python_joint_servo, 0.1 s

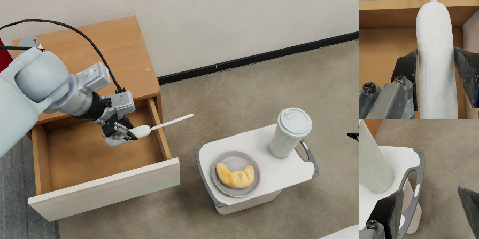R joints -148 31 101 105 71 -25 -34, 359 -519 366, 70 28 -66, 22 -96 -17, 49. L joints -49 -56 91 -81 -61 24 57, 528 41 413, -3 -46 -89, -100 4 1, 30. Camera 92 77 1134, 51 -18 -84, -34 -94 0
right.servo_j([-2.590, 0.543, 1.762, 1.832, 1.232, -0.433, -0.591])
right.gripper.move(0.049)
left.servo_j([-0.861, -0.972, 1.597, -1.417, -1.061, 0.413, 1.000])
left.gripper.move(0.030)

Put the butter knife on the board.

right.servo_j([-2.578, 0.533, 1.708, 1.853, 1.255, -0.414, -0.534])
right.gripper.move(0.048)
left.servo_j([-0.852, -1.012, 1.576, -1.424, -1.082, 0.442, 0.970])
left.gripper.move(0.017)
